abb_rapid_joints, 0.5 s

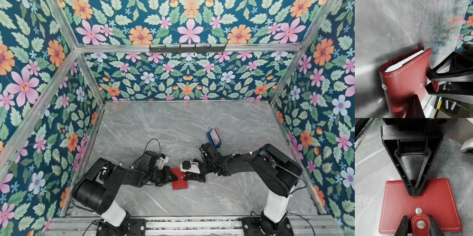R joints 41 107 44 10 -42 -40, 215 26 30, -10 79 -60, 99 10 -3, 27. L joints -25 92 22 15 44 -46, 206 78 26, 7 -81 -58, 7 -58 81, 0. Camera -114 65 907, 62 0 -78, -1 -100 -1
T_ROB_R: MoveAbsJ [41.1,106.5,43.6,10.2,-41.5,-39.9], vmax, fine, tool0;
T_ROB_R: g_MoveTo 26.5;
T_ROB_L: MoveAbsJ [-24.8,92.4,22.4,15.4,44.2,-46.1], vmax, fine, tool0;
T_ROB_L: g_MoveTo 0.0;

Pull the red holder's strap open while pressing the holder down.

T_ROB_R: MoveAbsJ [37.2,101.8,42.5,6.2,-46.4,-44.1], vmax, fine, tool0;
T_ROB_R: g_MoveTo 21.7;
T_ROB_L: MoveAbsJ [-24.6,92.6,21.9,13.7,42.1,-46.1], vmax, fine, tool0;
